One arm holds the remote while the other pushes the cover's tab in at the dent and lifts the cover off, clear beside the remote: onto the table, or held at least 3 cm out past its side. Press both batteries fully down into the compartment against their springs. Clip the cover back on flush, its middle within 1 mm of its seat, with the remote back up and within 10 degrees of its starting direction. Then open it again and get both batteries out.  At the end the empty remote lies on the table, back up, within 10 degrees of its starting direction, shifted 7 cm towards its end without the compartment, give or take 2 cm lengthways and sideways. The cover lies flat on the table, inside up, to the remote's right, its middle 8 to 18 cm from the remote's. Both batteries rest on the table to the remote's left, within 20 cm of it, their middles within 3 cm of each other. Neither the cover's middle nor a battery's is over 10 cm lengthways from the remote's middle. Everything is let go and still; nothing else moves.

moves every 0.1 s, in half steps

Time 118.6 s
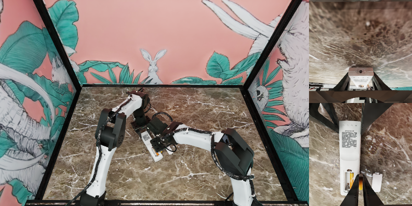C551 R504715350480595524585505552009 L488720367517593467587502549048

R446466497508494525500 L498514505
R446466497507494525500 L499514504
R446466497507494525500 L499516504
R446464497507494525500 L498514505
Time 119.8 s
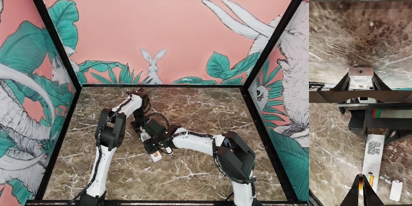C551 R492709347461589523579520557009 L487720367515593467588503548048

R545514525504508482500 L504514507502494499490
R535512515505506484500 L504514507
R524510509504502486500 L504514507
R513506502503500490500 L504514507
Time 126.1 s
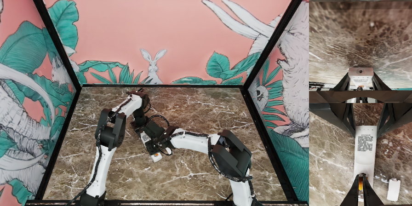C551 R495715347470593523584514552010 L487720367515593467587503548048

R506504492489500493514 L504514507
R506502492492500496510 L504514507
R504500494492500496505 L504514507
R507502496494500496500 L504514507
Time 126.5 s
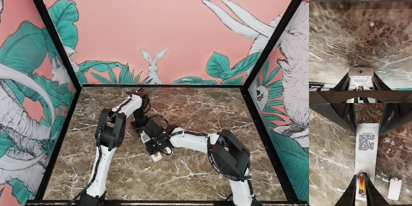C551 R495716346471593520584515552019 L487720367515593467587503548048

R506502498 L504514507
R506502498 L504514507
R504502501 L504514507
R506496500 L504514507
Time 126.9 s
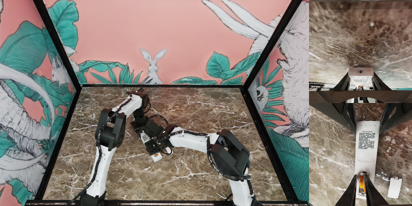C551 R496716346471594519584515552019 L487720367515593467587503548048

R506490498 L504514507
R507478496 L504514507
R511468494 L504514507
R509468497 L504514507
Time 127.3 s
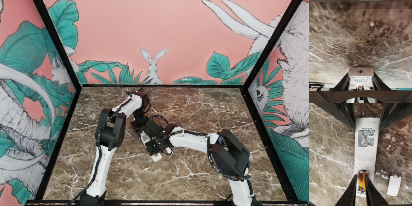C551 R497716345473595517584514552019 L487720367515593467587503548048

R506468498 L504514507
R503468501 L504514507
R501468502506500504500 L504514507
R501468502506500504500 L504514507
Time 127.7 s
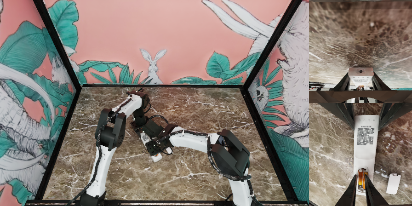C551 R497716345474595517585514551019 L487720367515593467587503548048

R501468502506500504500 L504514507
R498470505506500506500 L504514507
R494474506507500508500 L504514507
R494486506504500505500 L504514507
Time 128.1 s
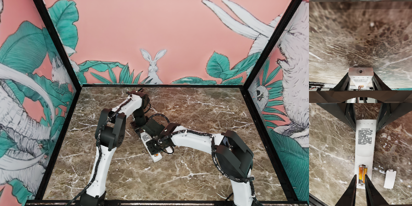C551 R498711344473594518584515552019 L487720367515593467587503548048

R495500504 L504514507
R497508503 L504514507
R497506503 L504514507
R497508503 L504514507
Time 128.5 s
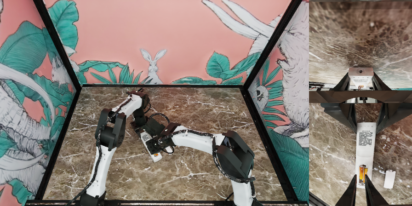C551 R497711345472594519584515552019 L487720367515593467587503548048

R498508501 L504514507
R500508500 L504514507
R502508499 L504514507
R502508499 L504514507
R501510497 L504514507
R501508497 L504514507
R499506504501502497495 L504514507
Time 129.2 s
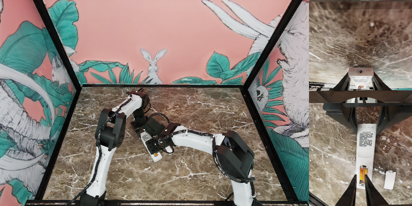C551 R497711345471594519584516552018 L487720367515593467587503548048

R496506512504504494495 L504514507
R490504525512506492492 L504514507
R484498539519508487493 L504514507
R480494541523508488495 L504514507
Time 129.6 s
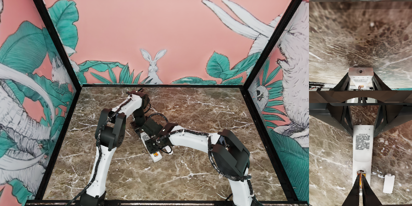C551 R496713348476594523586510550005 L487720367515593467587503548048

R479496532521506488495 L504514507
R487500517516504490500 L504514507
R491502511511504494500 L504514507
R493496509508504497500 L504514507
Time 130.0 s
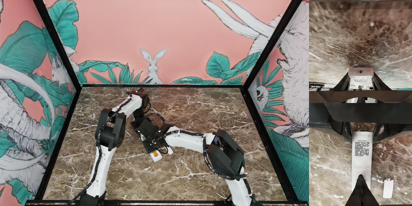C551 R495715350480594528586503550000 L487720367515593467587503548048

R493492509506504500500 L504514507
R492492507506502500505 L504514507
R489492506 L504514507
R491492505 L504514507
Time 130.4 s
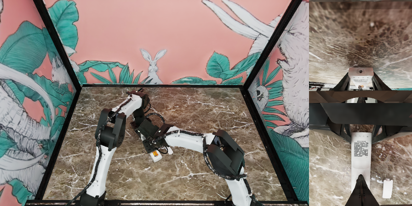C551 R495715351480594529587503550000 L487720367515593467587503548048

R491492505 L504514507
R491492505 L504514507
R491492505 L504514507
R493492504 L504514507
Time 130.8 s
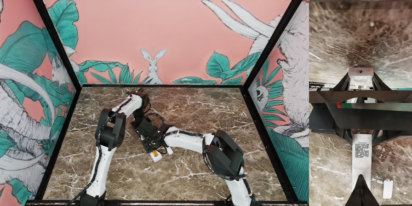C551 R494714351481593531587502549000 L487720367515593467587503548048

R497496503 L504514507
L504514507
L504514507
L504514507
R499504498 L504514507
R497506499499502498500 L504514507
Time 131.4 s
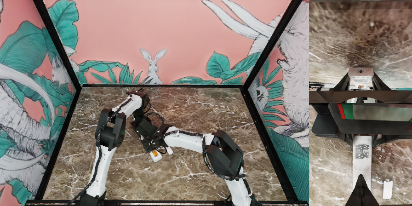C551 R494714351480593532587502549000 L487720367515593467587503548048

R499508496 L504514507
R499506496 L504514507
R502502495 L504514507
R506502494 L504514507
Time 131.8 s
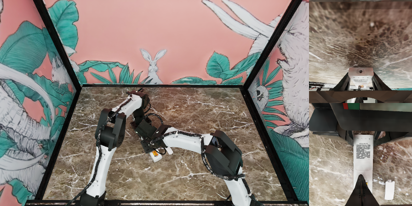C551 R493715351481593532587501549000 L487720367515593467587503548048

R509502490 L504514507
R512502485 L504514507
R515502482 L504514507
R517498481 L504514507
